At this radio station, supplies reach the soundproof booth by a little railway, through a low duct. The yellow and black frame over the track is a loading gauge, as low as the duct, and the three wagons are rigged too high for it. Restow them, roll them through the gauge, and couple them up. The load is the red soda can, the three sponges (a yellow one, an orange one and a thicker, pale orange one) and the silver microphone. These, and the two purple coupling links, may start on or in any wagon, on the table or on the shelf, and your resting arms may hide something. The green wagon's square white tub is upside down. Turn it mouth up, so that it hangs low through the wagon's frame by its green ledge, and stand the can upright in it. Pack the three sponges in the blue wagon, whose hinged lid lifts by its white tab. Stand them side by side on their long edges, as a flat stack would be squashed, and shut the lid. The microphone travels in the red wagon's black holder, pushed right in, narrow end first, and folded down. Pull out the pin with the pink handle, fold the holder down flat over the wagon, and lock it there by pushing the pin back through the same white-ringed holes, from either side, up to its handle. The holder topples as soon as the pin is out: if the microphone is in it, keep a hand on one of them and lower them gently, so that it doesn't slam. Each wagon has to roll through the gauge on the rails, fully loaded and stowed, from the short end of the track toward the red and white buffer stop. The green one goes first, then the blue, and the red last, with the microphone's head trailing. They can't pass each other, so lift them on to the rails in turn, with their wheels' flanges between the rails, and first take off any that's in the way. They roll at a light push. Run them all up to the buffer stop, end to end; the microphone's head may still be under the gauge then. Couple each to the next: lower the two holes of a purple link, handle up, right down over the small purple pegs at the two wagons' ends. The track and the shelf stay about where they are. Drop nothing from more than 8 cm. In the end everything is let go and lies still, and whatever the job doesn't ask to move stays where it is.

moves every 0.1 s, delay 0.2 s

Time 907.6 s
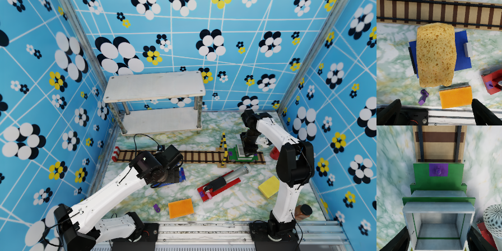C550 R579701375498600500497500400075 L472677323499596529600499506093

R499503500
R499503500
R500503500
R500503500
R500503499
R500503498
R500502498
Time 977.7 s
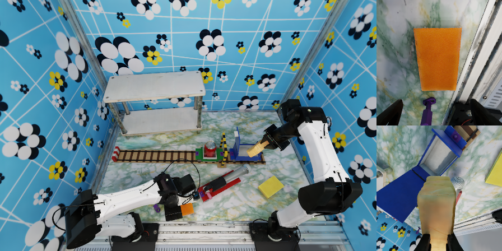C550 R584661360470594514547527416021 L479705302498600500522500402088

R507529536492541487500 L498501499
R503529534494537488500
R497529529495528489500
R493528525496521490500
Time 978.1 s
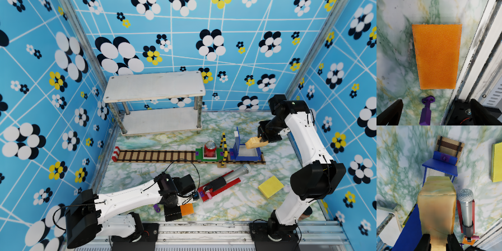C550 R585669371485598513514515402021 L478705302497600499522500403088

R496520515497513492500
R501512507498509494500
R507505502499506495500
R508503500499504495500
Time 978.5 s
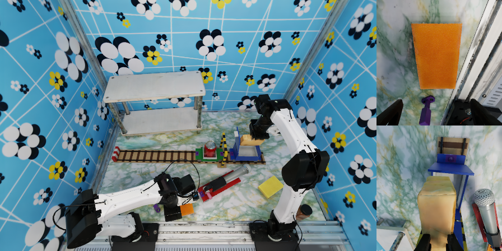C550 R582676378492599512500512401021 L478705302497600499522500403088

R507503500498503496500
R507503499498502496500
R506504499498501497500
R504505497497500497500
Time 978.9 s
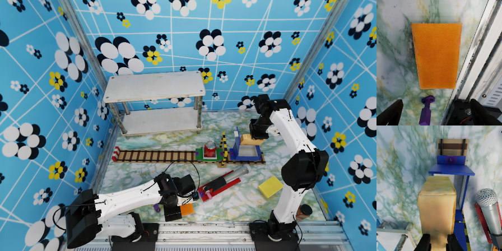C550 R583675378494599514497513401021 L478705302497600499522500403088

R502505497497500498500
R501504497
R500501498
hold
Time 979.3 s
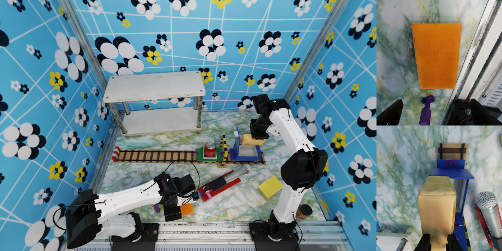C550 R584677378496599511497511401021 L478705302497600499522500403088

hold
hold
hold
hold
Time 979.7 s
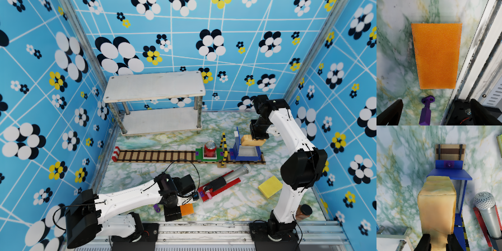C550 R584677378496599511497511401021 L478705302497600499522500403088

R494500502502500501500
R488500504504500502500
R487505504504499502500
R489510502503499502500
R494515500501499502500
R496514500501500502500
R496516501500500502500
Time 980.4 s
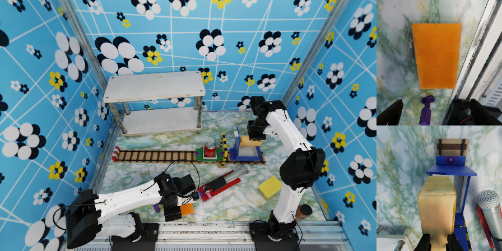C550 R581680378496599510498510401021 L478705302497600499522500403088

R496519502499500502500
R496523502497500502500
R497527503495499502500
R497530505494500502500
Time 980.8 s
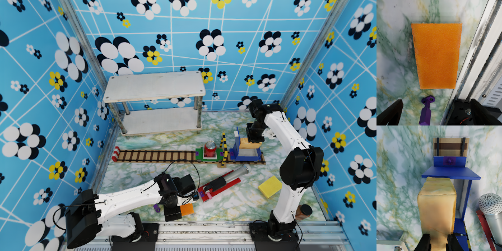C550 R581685378496600509497509400021 L478705302497600499522500403088

R498530506495500502500
R497525505496500502500
R497521502497499502500
R498515500498499502500
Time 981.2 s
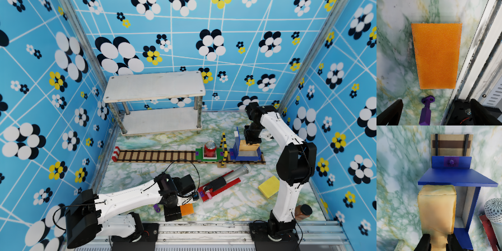C550 R580693380497600504497504400021 L478705302497600499522500403088

R498510499
R498507499
R498507499
R498507498
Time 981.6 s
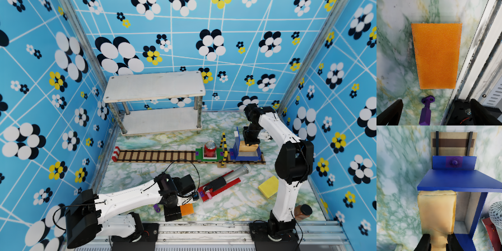C550 R580695381497600503497503400021 L478705302497600499522500403088

R498507498
R499506498
R499503499
hold
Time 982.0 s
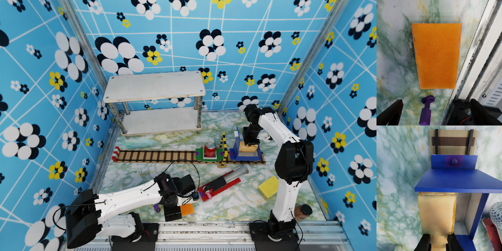C550 R580696380495600502498502400021 L478705302497600499522500403088

hold
hold
hold
hold
